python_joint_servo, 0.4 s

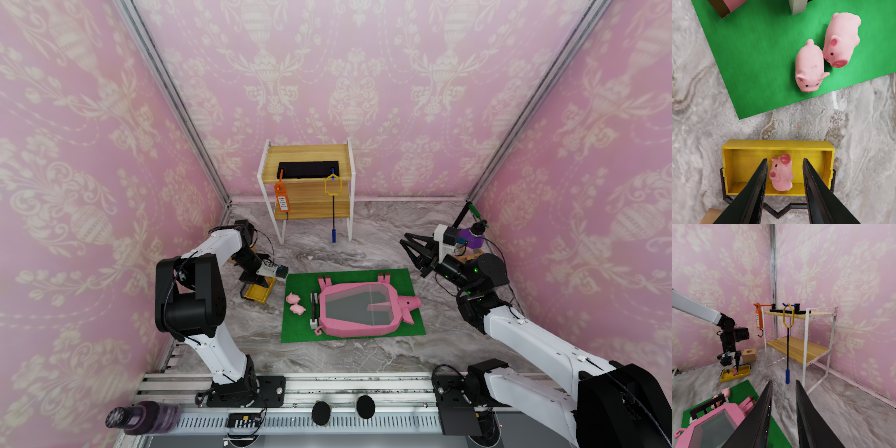R joints 14 66 26 49 -38 6, 308 -125 291, 61 78 12, 79 -62 -1, 25. L joints 8 106 71 -61 15 112, 307 302 56, -6 -26 -96, -97 25 0, 37. Camera -51 64 797, 63 0 -77, 0 -100 0
right.servo_j([0.246, 1.146, 0.446, 0.862, -0.664, 0.112])
right.gripper.move(0.025)
left.servo_j([0.131, 1.855, 1.241, -1.059, 0.255, 1.962])
left.gripper.move(0.037)

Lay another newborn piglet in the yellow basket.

left.servo_j([0.077, 1.781, 1.150, -1.076, 0.415, 1.873])
left.gripper.move(0.042)
